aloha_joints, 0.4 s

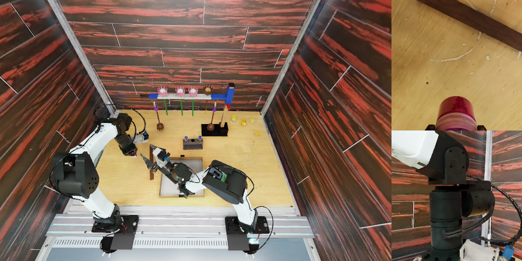R joints 64 116 53 86 8 -6, 251 157 257, 52 77 37, 82 -58 4, 55. L joints -3 99 80 -68 2 52, 324 282 121, 5 -4 -100, -82 -57 -2, 31. Camera -112 -47 859, 63 -2 -78, 0 -100 2
[-0.049, 1.720, 1.401, -1.194, 0.043, 0.914, 0.34, 1.112, 2.027, 0.928, 1.498, 0.134, -0.105, 0.60]

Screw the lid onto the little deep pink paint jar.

[-0.069, 1.782, 1.312, -1.087, 0.007, 0.891, 0.00, 1.117, 2.046, 0.914, 1.439, 0.128, -0.121, 0.62]
